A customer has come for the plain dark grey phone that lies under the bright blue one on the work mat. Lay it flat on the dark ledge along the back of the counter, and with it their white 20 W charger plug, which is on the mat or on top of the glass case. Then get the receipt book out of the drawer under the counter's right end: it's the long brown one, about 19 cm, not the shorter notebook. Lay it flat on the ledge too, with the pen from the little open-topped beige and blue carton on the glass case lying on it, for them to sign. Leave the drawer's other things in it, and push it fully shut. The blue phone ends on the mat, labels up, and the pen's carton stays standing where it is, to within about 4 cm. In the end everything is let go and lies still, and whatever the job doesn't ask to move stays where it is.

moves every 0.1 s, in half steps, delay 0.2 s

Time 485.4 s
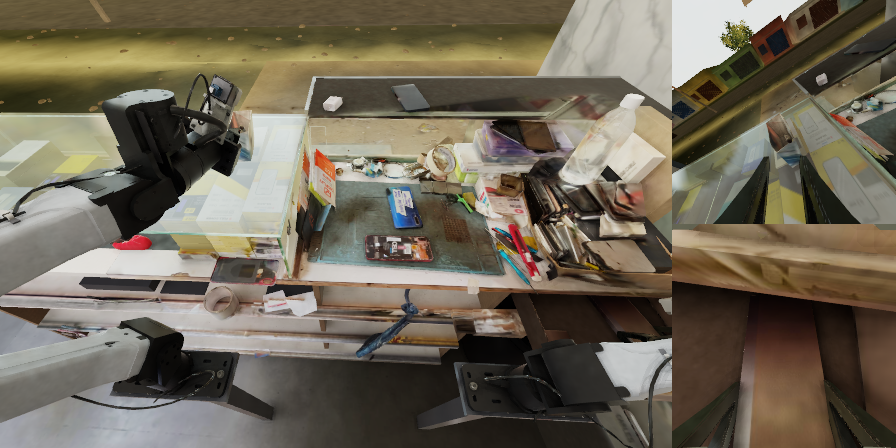C550 R667658301493570571599499512083 L449567368512520597585549479032

R496502504
R496502504
R496502504
R496502504
R496502502
R496502500
R496502498
R496502496
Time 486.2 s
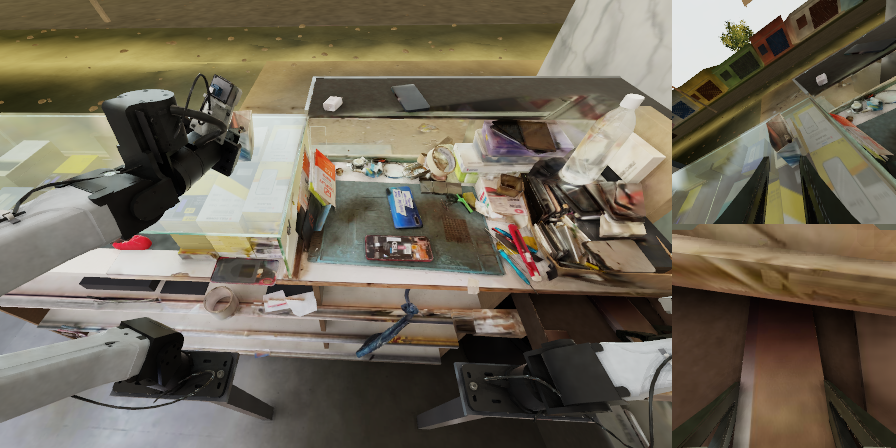C550 R667657302492570571599499512083 L449567368512520597585549479032

R496482496494506503490
R498460496492510503490
R495442492486516503490
R501424486480518500490
R511416469467520491490
R512420457459520488490
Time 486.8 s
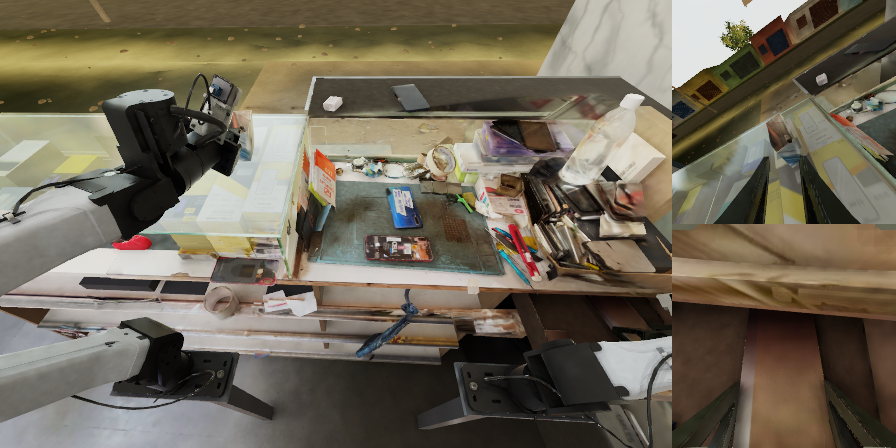C550 R664655303490571570600505509083 L449567368512520597585549479032

R504434441455520490490
R501446428455518492490
R498448414459512492490
R499444404465508491490
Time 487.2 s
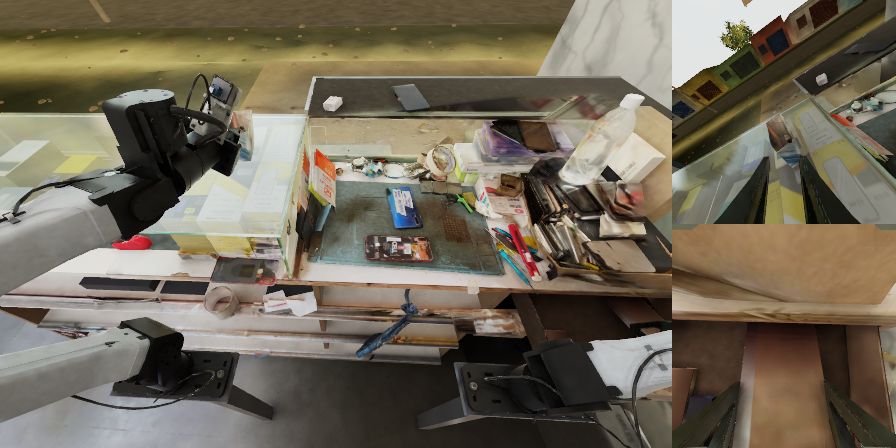C550 R663646299496582557600505500083 L449567368512520597585549479032

R509452421475506486490
R512430420478504482490
R507406421482502482490
R503368425488506477490
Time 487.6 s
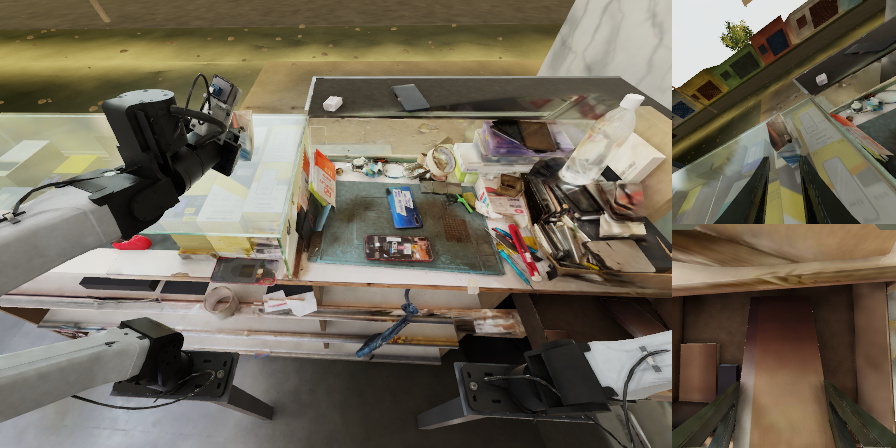C550 R659642289493589545599511494083 L449567368512520597585549479032

R506348435495508470490
R496338454503510472490
R489338469509512471490
R500384482509508473490
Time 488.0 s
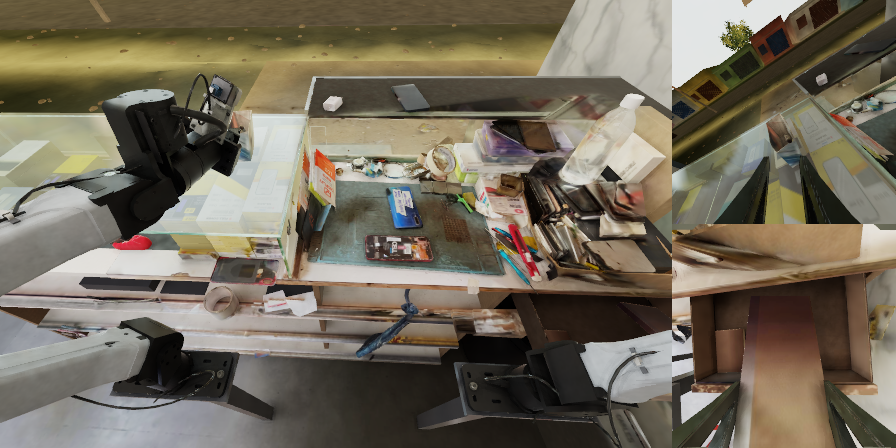C550 R655628281493590543599513490083 L449567368512520597585549479032

R511428487503502474490
R513462489500500480490
R509470487498500484490
R509470487498500484490
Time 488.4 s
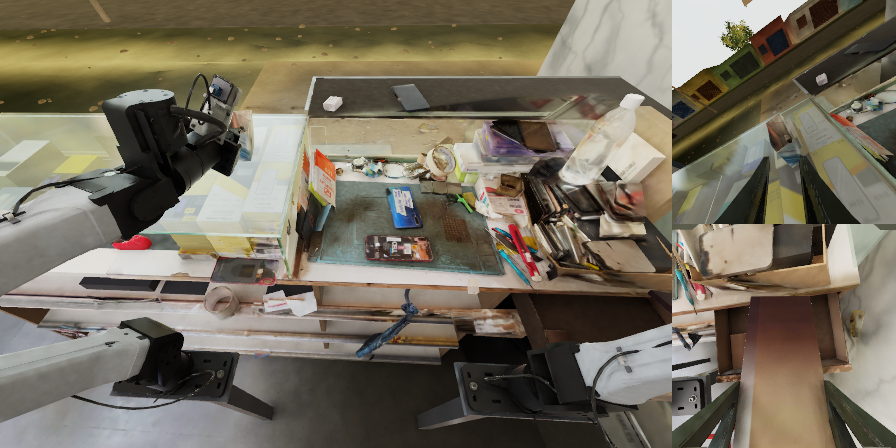C550 R653612279500588548598508485083 L449567368512520597585549479032

R509470487498500484490
R509470487498500484490
R509470485496500484490
R509472485496500484490
R509470485496500484490
R509470485496500484490
R509472485496500484490
R509472485496500484490
R506444499502506482490
R505416512508514479490
R499378532516524476490
R497352549522532474490
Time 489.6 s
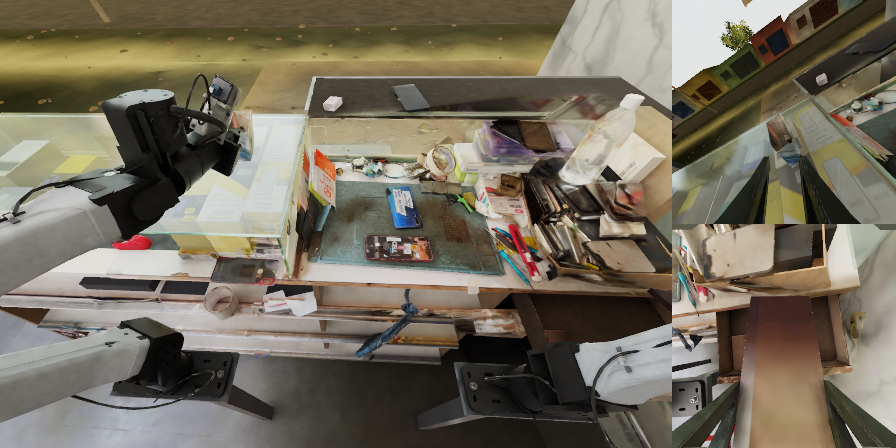C550 R653612280500587549598509485083 L449567368512520597585549479032

R483358576522526476490
R473376595520520482490
R469414593513512489490
R472442583505508491490
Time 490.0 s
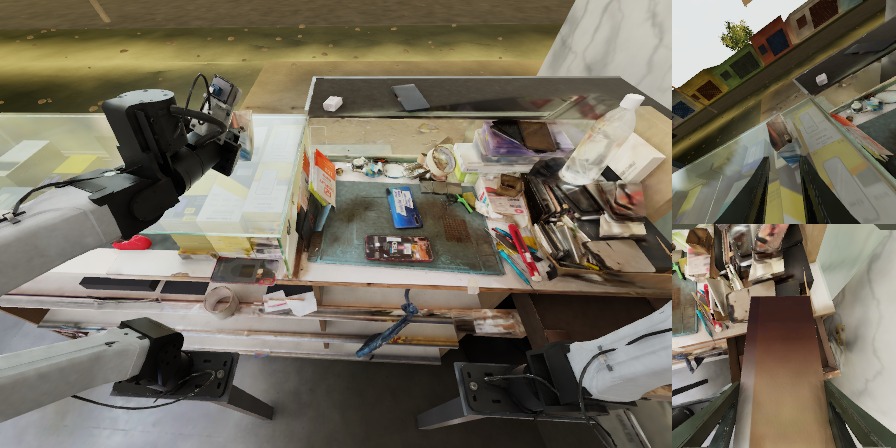C550 R650594289512582556597503474083 L449567368512520597585549479032

R476462569499508490490
R472476563495506490490
R466484560493506491490
R469488551493506491490
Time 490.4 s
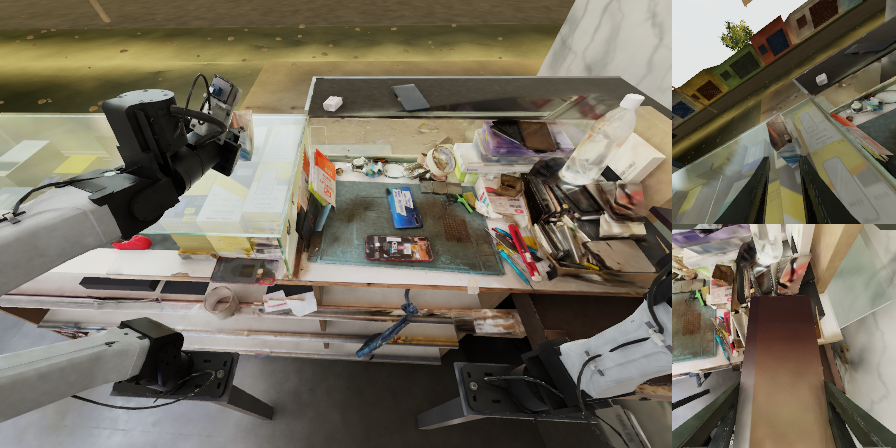C550 R645587306513580559597502476083 L449567368512520597585549479032

R466486547495508488490
R466482547499508486490
R466480543501508486490
R464476542503510486490
